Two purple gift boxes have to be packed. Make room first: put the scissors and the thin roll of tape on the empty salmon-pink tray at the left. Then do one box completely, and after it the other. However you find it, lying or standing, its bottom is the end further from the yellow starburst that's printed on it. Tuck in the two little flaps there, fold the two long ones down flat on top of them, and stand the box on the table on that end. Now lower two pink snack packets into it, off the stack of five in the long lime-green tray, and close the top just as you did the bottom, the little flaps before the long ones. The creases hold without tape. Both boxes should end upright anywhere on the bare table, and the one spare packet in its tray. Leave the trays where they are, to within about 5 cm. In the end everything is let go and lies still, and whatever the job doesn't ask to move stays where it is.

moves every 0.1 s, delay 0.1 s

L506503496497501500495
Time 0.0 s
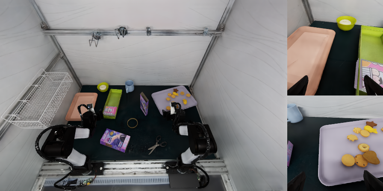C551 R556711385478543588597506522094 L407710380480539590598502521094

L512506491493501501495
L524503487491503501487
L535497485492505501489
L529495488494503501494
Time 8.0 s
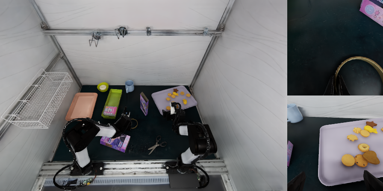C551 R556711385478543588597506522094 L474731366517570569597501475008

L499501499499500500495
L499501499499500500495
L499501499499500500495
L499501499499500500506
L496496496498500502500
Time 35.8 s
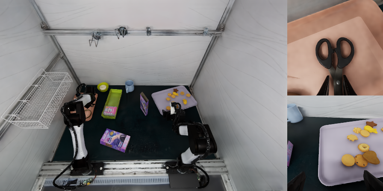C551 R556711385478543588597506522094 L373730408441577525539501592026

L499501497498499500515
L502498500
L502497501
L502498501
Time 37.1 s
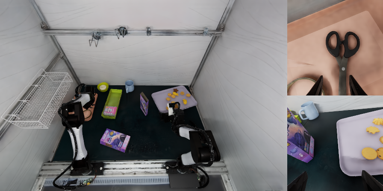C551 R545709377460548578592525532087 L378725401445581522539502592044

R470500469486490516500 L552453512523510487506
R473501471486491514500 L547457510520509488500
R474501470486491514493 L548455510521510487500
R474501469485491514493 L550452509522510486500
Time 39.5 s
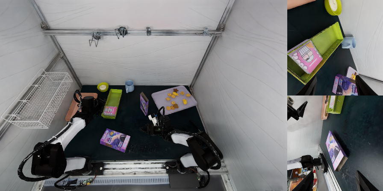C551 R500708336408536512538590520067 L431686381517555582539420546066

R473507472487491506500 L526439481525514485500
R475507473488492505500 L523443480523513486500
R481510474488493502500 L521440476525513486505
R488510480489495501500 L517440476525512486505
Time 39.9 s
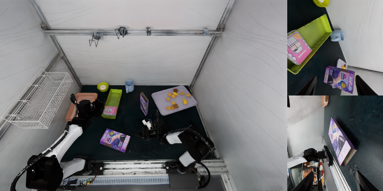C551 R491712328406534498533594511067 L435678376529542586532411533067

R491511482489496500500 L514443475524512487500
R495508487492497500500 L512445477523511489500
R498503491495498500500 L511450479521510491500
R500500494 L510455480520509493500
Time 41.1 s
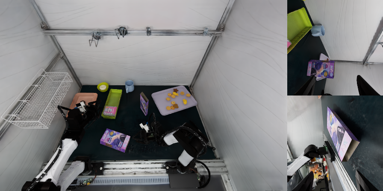C551 R488714323406533491533594502067 L434665365538518591516402512070

L510469490513506499500
L510471490513506499500
L510471490513506500500
L510471490513506500500
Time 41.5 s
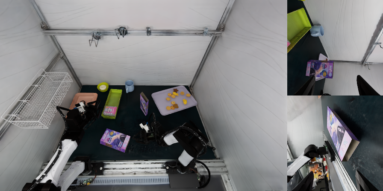C551 R488714323406533491533594502067 L434664365539516591515402511070

L509473492512505500500
L507481495509504500500
L504491498505502500500
L502498500
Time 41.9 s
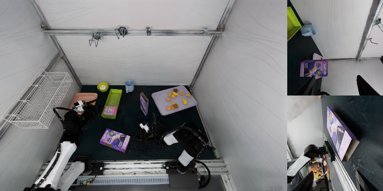C551 R488714322406533491533594502067 L435657363542507591514401501070

hold
hold
hold
L500502500
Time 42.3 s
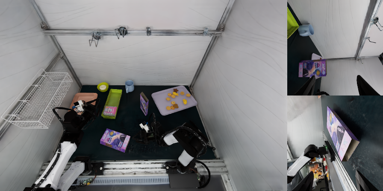C551 R488714322406533491533594502067 L436656363542505590514401499070

hold
R493498503503500504500
R485495505507500508500 L500502500
R480498504506500509500
R479499505506501510500
R479501506504501509500 L499502501
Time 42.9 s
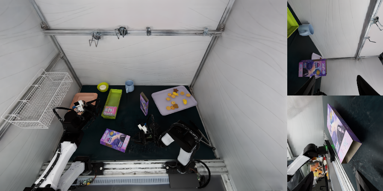C551 R486717321405530489530595504067 L436656363543505590514401499070

R478503507502502508500
R477501508501502506500
R477500509501503504500
R478497509502504503500
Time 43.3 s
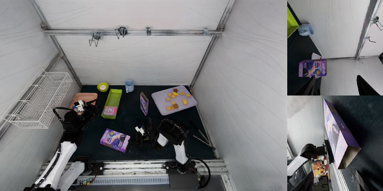C551 R480722320405527486527596502067 L436656363543505590514401499070

R479497508501504501500
R480497507501504501500
R480497507501503501500
R480500507501503500500
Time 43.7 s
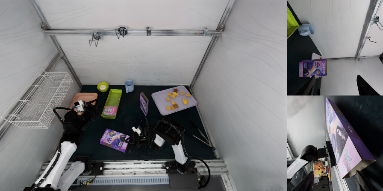C551 R474722319404525487525597502067 L436656363543506590514401499070

R480500507501503500500
R486500507501503500500
R487501507500504499500
R489502507500504499500
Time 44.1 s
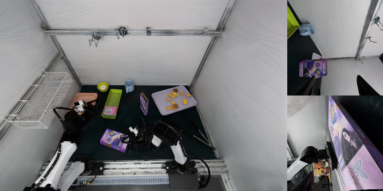C551 R469721319404524486524597503067 L436657363543506590514401500070

R487501506500503499500
R490501506
R490501506
R490501505
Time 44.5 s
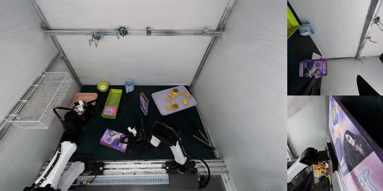C551 R466721319404524487524597503067 L436657363543506590514401500070

R489501504500502499500
R490501505
R492502506
R495502506
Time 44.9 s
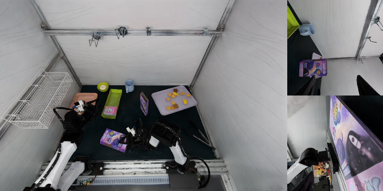C551 R464721318404524486524597503067 L436657363543506590514401500070

R496502506
R496501506
R497501506
R497501506
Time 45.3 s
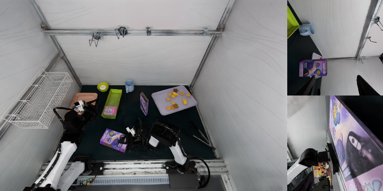C551 R463721318404524486524597503067 L436657363543506590514401500070

R497501505
R498501504
R499501502
hold
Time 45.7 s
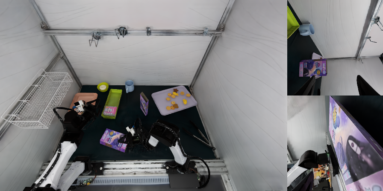C551 R463721319404525488525597502067 L436657363543506590514401500070

hold
hold
hold
R500500500500499501478
R500500500500499500478
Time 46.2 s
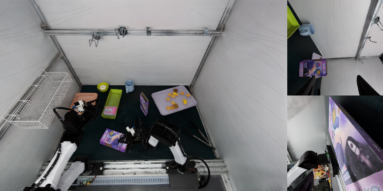C551 R463722319404525488525597502062 L436657363543506590514401500070

R500499500500499501488
R500497501
R500497501
R500497501
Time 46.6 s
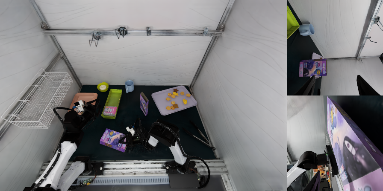C551 R463722319404526488526597502046 L436657363543506590514401500070

R499491500502499506488
R498485500504499511488
R500487500503499513476
R502490499502499513482
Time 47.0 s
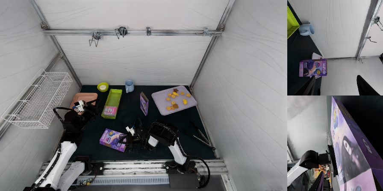C551 R462721320403521488521598503031 L436657363543506590514401500070

R504495499500499509481
R505497499499500506490
R505499499498500503500
R505503499
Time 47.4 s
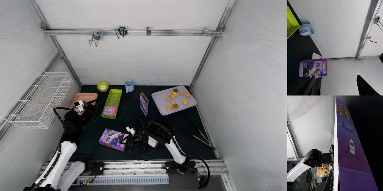C551 R462721320402514488514599503005 L436657363543506590514401500070

R506505499
R505504499498500500496
R504502499
R504501498
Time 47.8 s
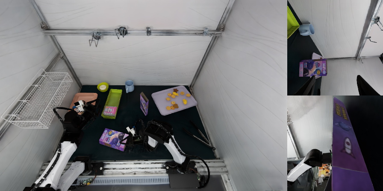C551 R462721320402513488513599502002 L436657363543506590514401500070

R504501498
R504501499
R504501499
R503502499
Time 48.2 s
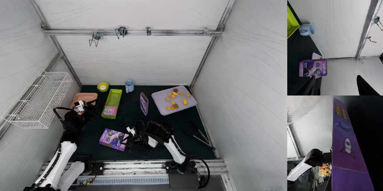C551 R463721320402513488513599501002 L436657363543506590514401500070

hold
hold
hold
hold
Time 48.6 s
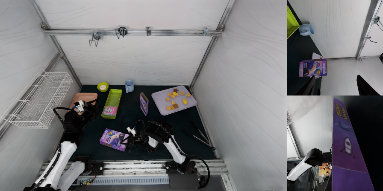C551 R463722319402513488513599501002 L436657363543506590514401500070

R501497499498500497499
R501495499497500495499
R501481500496501494499
R501468501497501495499
R502459508499505498499
R505459515500509500499
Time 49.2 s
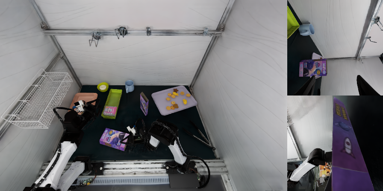C551 R464715319402515487515599499002 L436657363543506590514401500070

R506472517499510499499
R510476524498514499499
R513474528499517500499
R516469532500519501499
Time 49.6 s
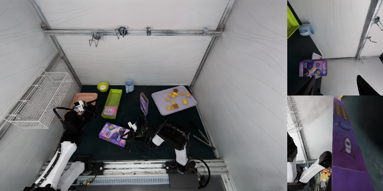C551 R466704323401513495513599499002 L436657363543506590514401500070

R512475525500515501499
R513475526500516502499
R516476526499517501499
R520473529499518502499
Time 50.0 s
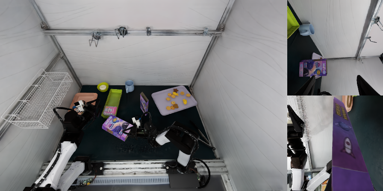C551 R470696331401510510510600498002 L436657363543506590514401500070

R521465532501520504499 L503500499500501500500
R521464531501520504499 L507500498
R520468529500520503499 L509500497500502500500
R519465527500519504499 L515500495500503500500
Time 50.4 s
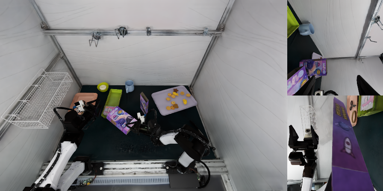C551 R475686339404505526505600499002 L437657362544506590514401499070

R517462527500519505499 L518500493500504500500
R515458527500519506499 L522500492500505500500
R510453523502516507499 L522500491500505500500
R506452519502514508499 L520500492500505500500
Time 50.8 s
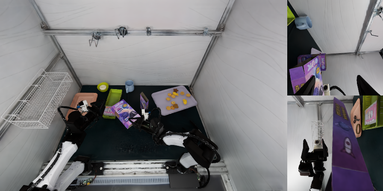C551 R480677345409501541500600498002 L444657361549506587515401498070

R503457514502511507499 L517500492500504500500
R502463511502509506499 L513500494500503500500
R501469508502507505499 L510500495
R500471504502505505499 L508500496499502500500
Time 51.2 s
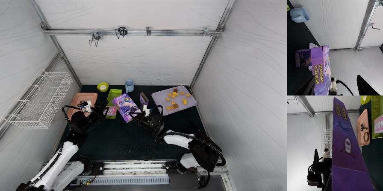C551 R481668350413495550494600500002 L450657358554506584515401498070

R500471502502503505499 L506500496
R500470500503502505499 L505499496500502500500
R500469499503502505499 L506499496
R499470499504502505499 L507498496500502500500
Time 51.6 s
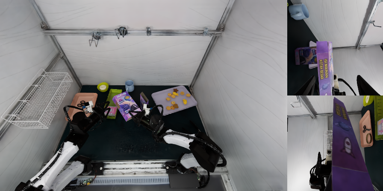C551 R481665351414493551493600500002 L452657358556507583515401498070

R499471499503501505499 L507498496
R499473499503501505499 L505498497500502500500
R500476499503501505499 L502498498
R501478499503501504499 L501498499
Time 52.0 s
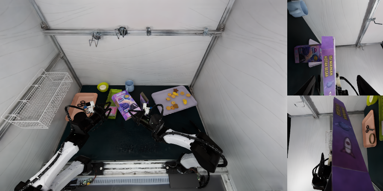C551 R480662351415491551490600502002 L454657357557507582515401498070

R501479499503501504499 L501498499
R501478499503501504499 L501498499
R501479499503501504499 L501498499
R501480499503501503499 L501497499
R501487499 L500497499
